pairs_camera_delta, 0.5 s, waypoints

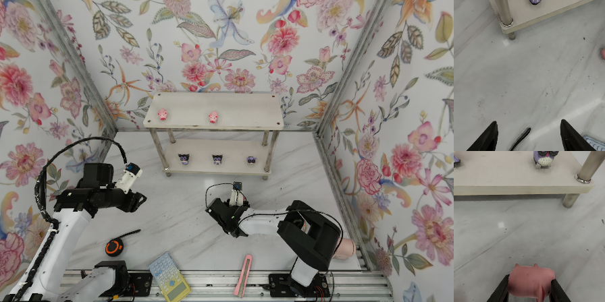R 54 206 897, 22 -23 95, 98 8 -20, 39. L -323 160 776, 25 15 96, 90 33 -29, 66. Camera 876, 0 -64 -77

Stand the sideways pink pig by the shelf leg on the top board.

R: position x=-2 y=-4 z=-3 rotation rx=+0.5 ry=-0.5 rz=+0.5 grip=-4 | L: rotation rx=+0.0 ry=+0.1 rz=+0.0 grip=+1
